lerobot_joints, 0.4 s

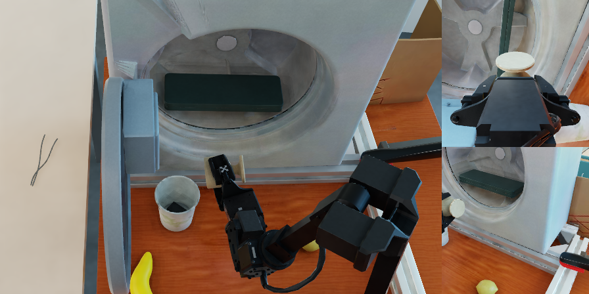R joints 53 8 65 44 -70 70, 252 160 133, 97 22 -13, -9 -16 -98, 49. Camera -207 247 842, 58 -10 -81, -6 -99 9
{"j1.pos": 52.8, "j2.pos": 8.3, "j3.pos": 64.8, "j4.pos": 43.6, "j5.pos": -70.4, "j6.pos": 69.9, "grip.pos": 87}

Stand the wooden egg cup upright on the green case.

{"j1.pos": 47.3, "j2.pos": 6.3, "j3.pos": 60.5, "j4.pos": 36.1, "j5.pos": -67.4, "j6.pos": 85.6, "grip.pos": 65}
